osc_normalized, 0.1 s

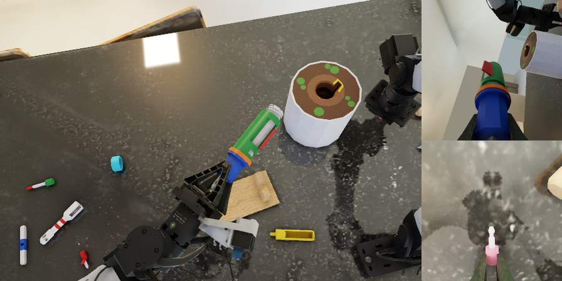R 305 -429 20, 8 -14 -99, -85 -52 0, 12. L 195 -15 251, 59 -80 8, -11 -18 -98, 30. Camera 5 8 844, 39 -2 -92, -24 -97 -8

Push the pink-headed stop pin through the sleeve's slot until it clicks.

[-0.023, -0.007, 0.106, 0.003, 0.010, 0.011, 1.00, 0.000, 0.000, 0.000, 0.000, 0.000, 0.000, 1.00]
